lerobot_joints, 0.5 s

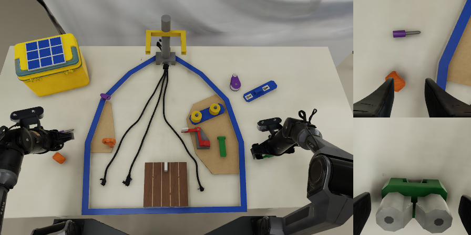R joints -16 104 -46 1 40 -25, 259 -359 21, -3 0 -100, 16 -99 -1, 90. L joints 13 73 -45 0 48 1, 261 352 151, 35 7 -93, 21 -98 0, 30. Camera 9 14 857, 42 -5 -90, -2 -100 5
{"right_j1.pos": -16.1, "right_j2.pos": 103.9, "right_j3.pos": -45.9, "right_j4.pos": 0.6, "right_j5.pos": 40.3, "right_j6.pos": -24.6, "right_grip.pos": 90, "left_j1.pos": 12.6, "left_j2.pos": 73.0, "left_j3.pos": -44.9, "left_j4.pos": -0.3, "left_j5.pos": 47.7, "left_j6.pos": 0.8, "left_grip.pos": 30}

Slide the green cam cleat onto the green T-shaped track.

{"right_j1.pos": -15.9, "right_j2.pos": 104.7, "right_j3.pos": -45.6, "right_j4.pos": 1.0, "right_j5.pos": 39.3, "right_j6.pos": -25.2, "right_grip.pos": 81, "left_j1.pos": 12.6, "left_j2.pos": 73.0, "left_j3.pos": -44.9, "left_j4.pos": -0.3, "left_j5.pos": 47.7, "left_j6.pos": 0.8, "left_grip.pos": 30}
